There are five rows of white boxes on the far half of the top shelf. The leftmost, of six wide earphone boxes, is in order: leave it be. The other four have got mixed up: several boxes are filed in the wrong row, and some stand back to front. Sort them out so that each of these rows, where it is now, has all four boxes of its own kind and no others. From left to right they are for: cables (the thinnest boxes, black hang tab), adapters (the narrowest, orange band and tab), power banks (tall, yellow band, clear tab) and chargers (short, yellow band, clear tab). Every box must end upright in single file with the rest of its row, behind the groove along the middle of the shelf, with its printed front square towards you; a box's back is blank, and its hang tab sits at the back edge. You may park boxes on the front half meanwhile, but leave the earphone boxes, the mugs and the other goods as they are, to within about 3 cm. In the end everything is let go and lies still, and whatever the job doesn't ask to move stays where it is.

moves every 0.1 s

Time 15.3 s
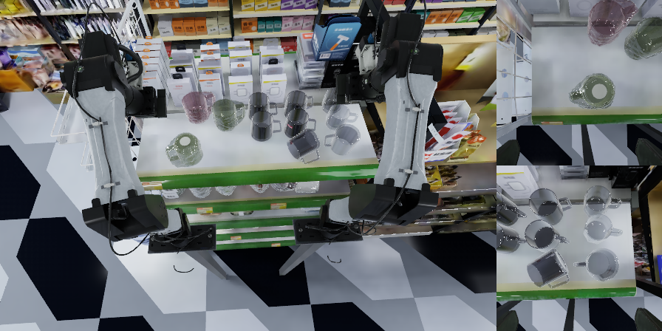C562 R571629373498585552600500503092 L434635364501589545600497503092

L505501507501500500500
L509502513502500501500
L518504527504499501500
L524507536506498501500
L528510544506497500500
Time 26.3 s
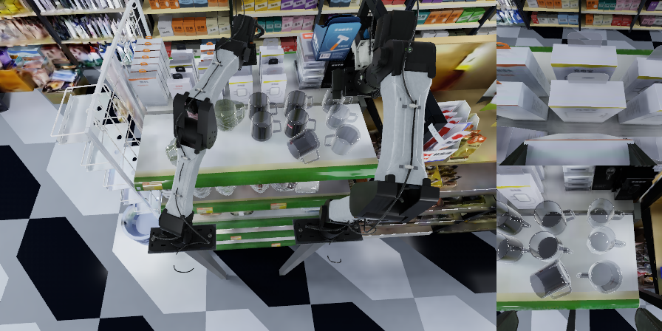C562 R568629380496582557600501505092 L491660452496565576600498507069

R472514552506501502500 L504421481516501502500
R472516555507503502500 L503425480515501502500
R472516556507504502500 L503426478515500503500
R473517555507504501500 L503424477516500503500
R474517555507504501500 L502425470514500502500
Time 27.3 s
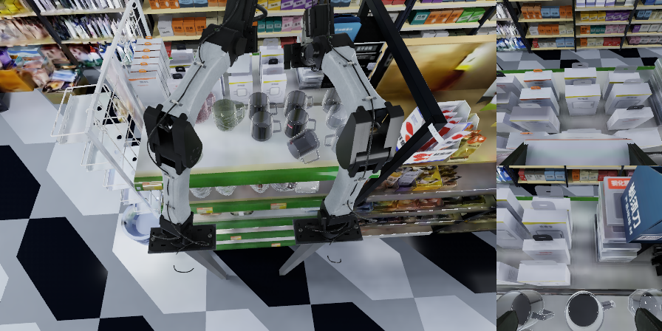C562 R543643428493567574600502507092 L492629429502556583600500498069

R471496559513502501500 L489486449498534500500
R472499559512502501500 L488491457498538501500
R471500559512502501500 L494495459498541502500
R470500558512502501500 L501497458499543502500
R471504556510502501500 L504497455500545502500
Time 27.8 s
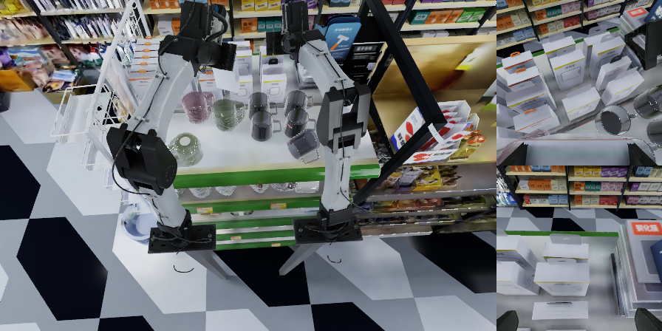C562 R532647450493557582600501508092 L483632416529563572593498464069

R472508554509502501500 L506495454501545501500
R478519542505502501500 L506492454503545501500
R483528530501501501500 L507491454505545501500
R489526518500501501500 L508488455507545500500
R492519512500501502500 L508485459510545500500
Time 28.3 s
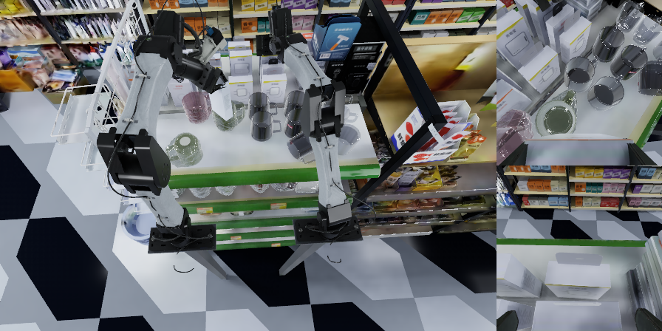C562 R524661466493557582600500508092 L480639395558572537563489423069

R493505507 L508485464512544499500
R493496506502501502500 L507492468512544499500
R493492505503501502500 L506503473512543499500
R494492504503501502500 L505510478514542498500
R494495503 L505524486515539497500
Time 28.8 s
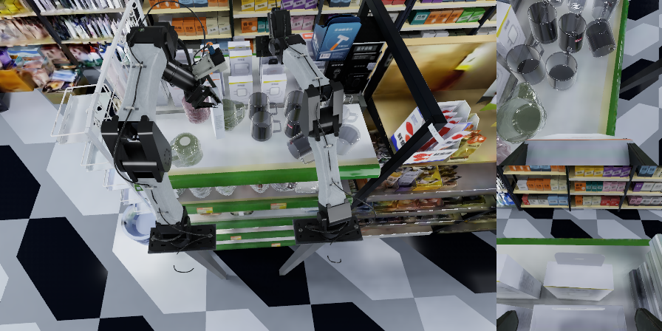C562 R524662466493557582600501507092 L480644381568573504520487403069

R494496503 L505534492515537496500
R494496503 L506542494512533495500
R494496503 L506548494507531495500
R494496503 L506544494505527495500
R494495503 L505539494505524495500
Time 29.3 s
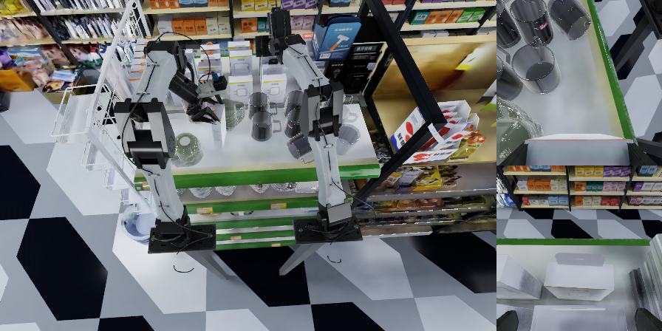C562 R524662467493556582600502507092 L479662379568572484483494402069

R495496503 L505529494505520496500
R497497502 L505523494504516497500
R498498502 L505513494503511497500
R499498502 L505506494502507498500
R499498502 L506502495502505498500
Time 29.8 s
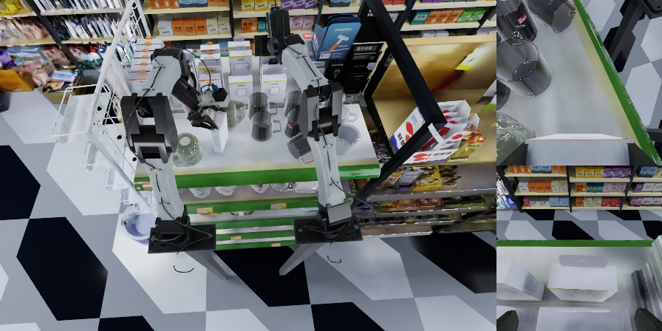C562 R523662467493556582600502507092 L478670379566571477470497405069

R499497502 L506501495501504498500
R499498502 L507500495500503498500
R499498502 L507500496500503498500
R499498501 L507500496500503498500
R499498501 L507500496500503498500
R499498501 L507500496500503498500
R499498501 L507500496500503498500
R499498501 L507500496500503498500
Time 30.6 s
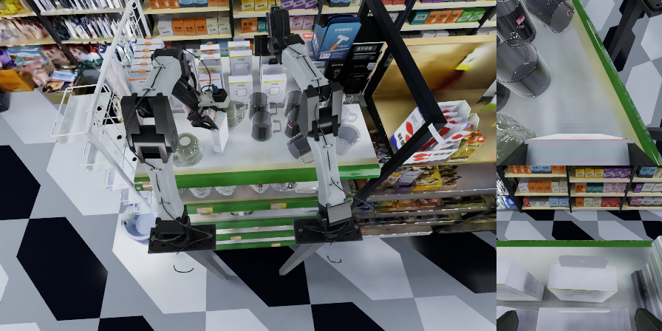C562 R523662467493556583600502507092 L478670378566571477468498405069

R499498501 L506500496500502498500
R499498501 L504500497
R499498501 L503499498
R498498501 L502498499
R498498501 L502498499
R499498501 L502499499
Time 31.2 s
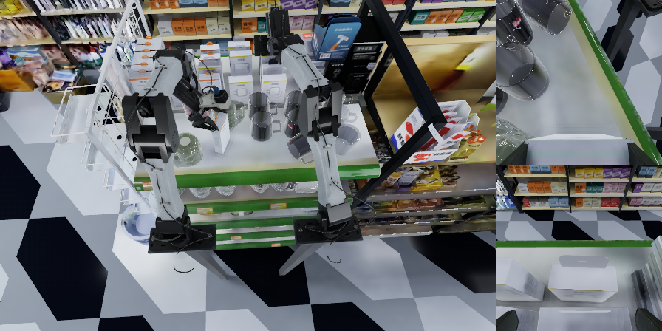C562 R523662467493556583600502507092 L479670378566571475467498406069

R499498501 L502499499
R500499502 L502498499
R500499502 L502498499
R500498502 L502498499
R499498501 L502498499
R500498501 L502498499
L502498499
L502498500
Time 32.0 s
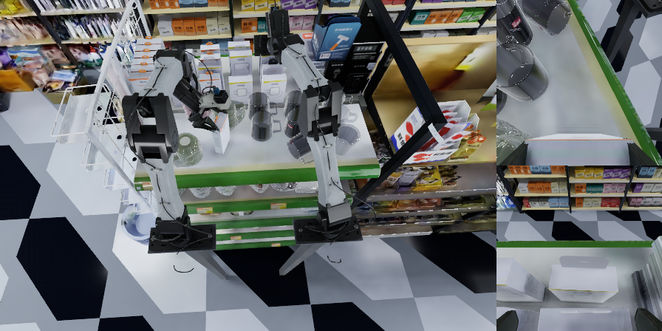C562 R523662467493556583600502507092 L479670378566571475467498406069

L502498500
L501498500
hold
hold
R504503500498501500500
R509507500496502500500
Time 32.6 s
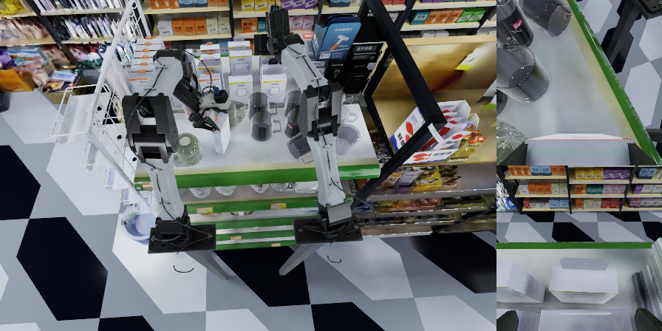C562 R523661467493556583600502507092 L480670378567570475467498406069

R508507500496502500500
R508507500497502500500
R507506500
R507504499
R507504499
R507504499
R507504499
R507504499
R506504499
R505504499
R505503499
R504504499
R504503499
R504503499
R505503499
R504503499
R504503499
R504503499
R505503499
R505503499
R505503499
R504503499
R504503499
R504503499
R504503499
R507503499
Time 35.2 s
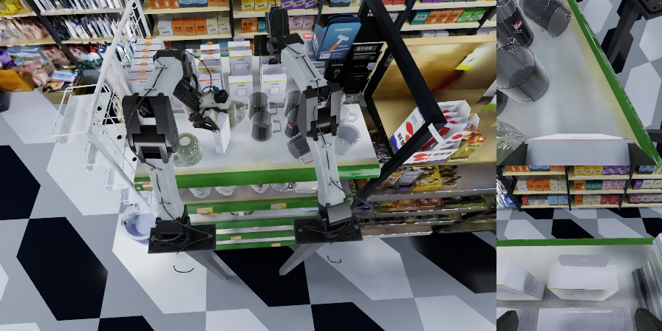C562 R523662467494557582600503506092 L480670378567570475467498406069

R509502499
R509502499
R508502499
R503503499
R498503498
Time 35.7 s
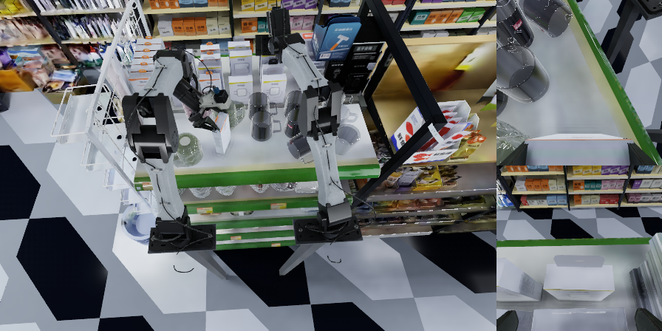C562 R524662467494557582600503505092 L480670378567570475467498406069

R498502498
R499502499
R501502499
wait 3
R501507500
R500514500
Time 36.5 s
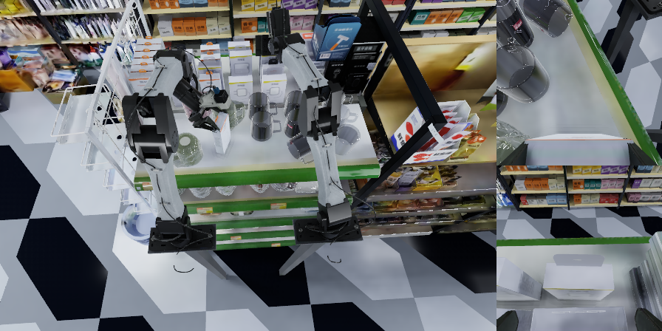C562 R524663467495558582600503505092 L480670378567570475467498406069

R500522499498500499500
R501527497495500499500
R501524498496500499500
R500525498496500500500
R501525498496500499500
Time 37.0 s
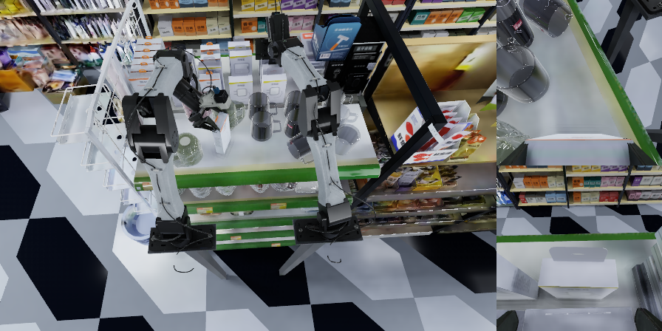C562 R524668467495559581600502504092 L480670378567570475467498406069

R501522498496500499500
R500517498
R500514498
R500514498
R501514498
R501514498
R501514498
R500513498
R500513498
R500513498
R500513499
R500513499
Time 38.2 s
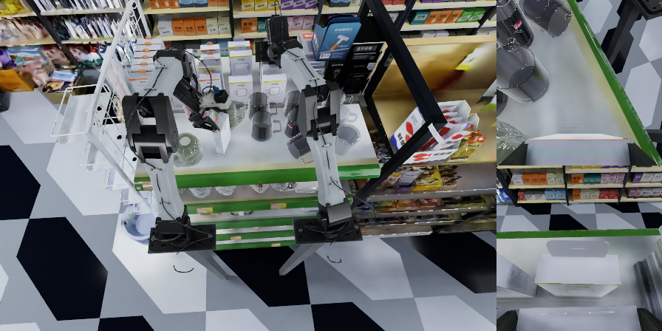C562 R524670467495560580600502504092 L480670378567570475467498406069

R500512499
R501510498
R501509498
R501509498
R500506499
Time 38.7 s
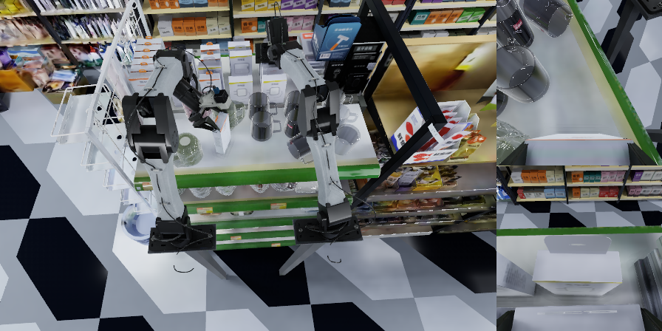C562 R524671467495560580600502504092 L480670378567570475467498406069

R500506499
R500505499
R500505499
R500505499
R500505499
R500506499
R500505499
R500506499499500500494 L500503500
R500505499499500500494 L500505499
R500497499500500500488 L500507499500501500500
R500488499501500500488 L500507499
R500478497502500500488 L500506500
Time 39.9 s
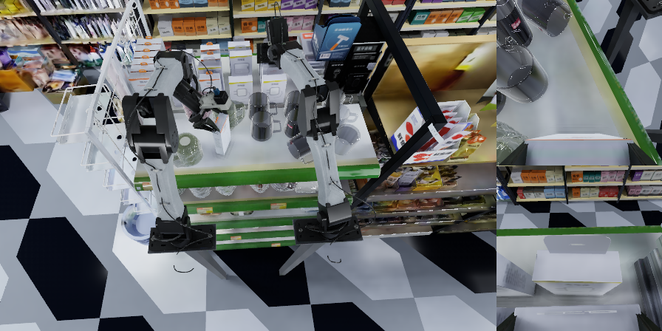C562 R524671467496561579600502504081 L480671377567570475467498406069

R500467496503500500488 L500506500
R500455495506500500488 L500505500
R499442495509500501494 L500505500
R499429494512499501494 L500504500500501500523
R498415492514499501494 L500503501500501500523
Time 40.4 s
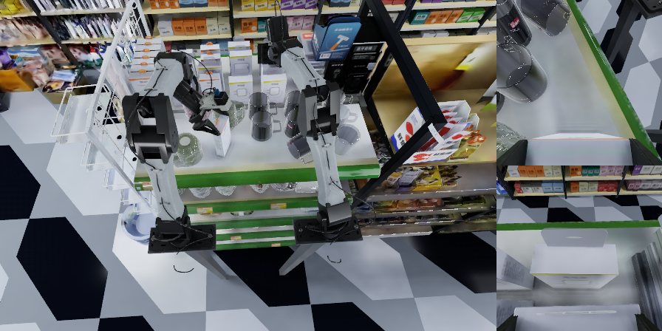C562 R525671465497564577600501503080 L480671377567570475467498406084

R498400489518499501504 L500494501500499500514
R497386488522499502500 L499485502500496500500
R497378484524499502500 L499474503501491500500
R496380481524499502500 L498464506502487500500
R497391479522498501500 L496455508502482500500
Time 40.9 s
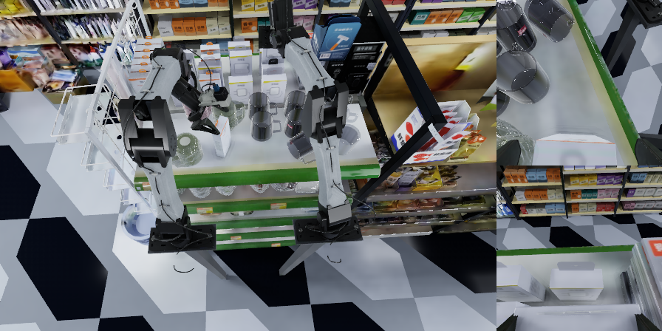C562 R525648463496551586600503503080 L480664376568570479473498404091

R498403477519498500500 L494452509501479500500
R499416468514499499500 L486452511499471500500
R500421459510499499500 L478454513498464500500
R500432443503499499500 L469465516497458501500
R501438434499499500500 L464478515495455500500
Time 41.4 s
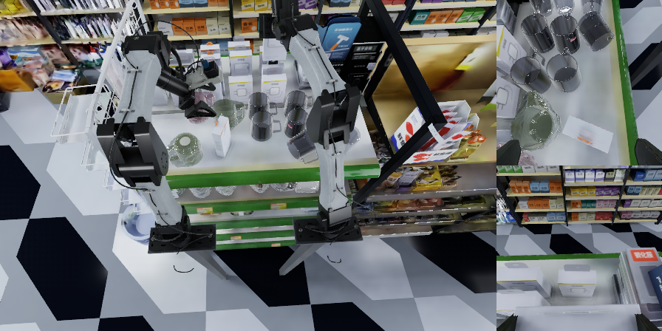C562 R525632451497550586600500504080 L475644380570570512510507401091

R490446432499499501500 L461495512490455500500
R477451436501499503500 L458506511487455500500
R456459450506499503500 L458510512486456500500
R443467463510499504500 L457510511487457500500
R439473477513500504500 L457508512489458500500
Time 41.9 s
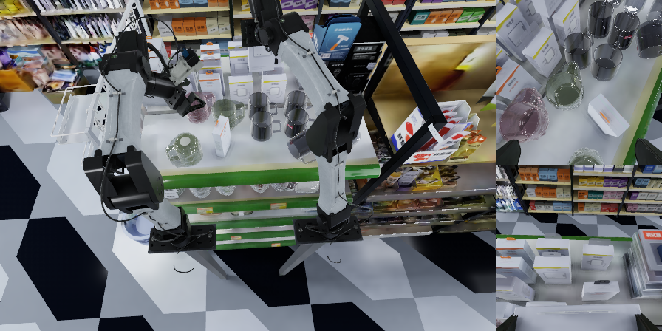C562 R512625433494554584600499508080 L464641384559571540553503415091

R442475485515502504500 L457508512490459500500
R463481511516504503500 L457509512491460500500
R480494535516505501500 L457510511491461500500
R495509540509505500500 L457509511492462500500
R507516534503504499500 L457509511493462501500
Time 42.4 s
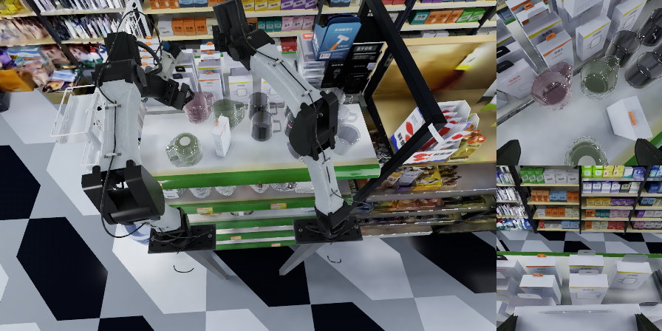C562 R491632439492543590600501509080 L451640388536573558586499449091

R511514524500503500500 L458508510493463501500
R509509519500501502500 L458508509494464501500
R503508515499500503500 L459507510495466501500
R499511515498499504500 L461505510496467502500
R498515514497499504500 L464504509496470502500
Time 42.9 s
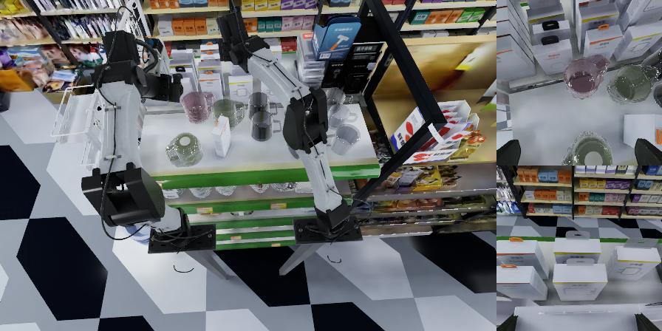C562 R493649447496552585600498506080 L441641391514577563598496483091

R500518513496499504500 L467502509497473502500
R501516512496499505500 L473501509498480502500
R500513512498499505500 L479500510499486502500
R499508511499500505500 L484500510500491503500
R499506510500500505500 L486500510500493503500
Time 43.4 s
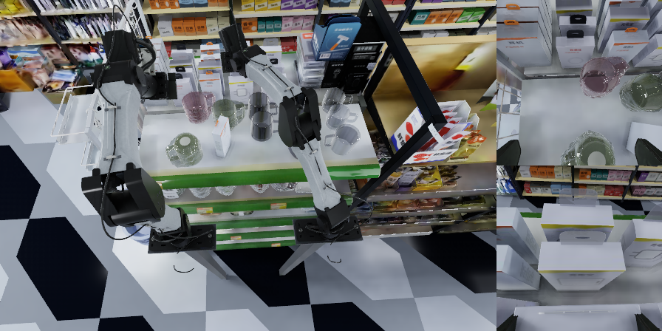C562 R493666450496561579600498506080 L436641391505578563600495499091

R499501509502500505500 L487501510500494503500
R500498508503500505500 L488501510500495503500
R501491506504500504500 L488501510500496503500
R502492503 L488501510500496503500
R502491502 L488501510500496503500
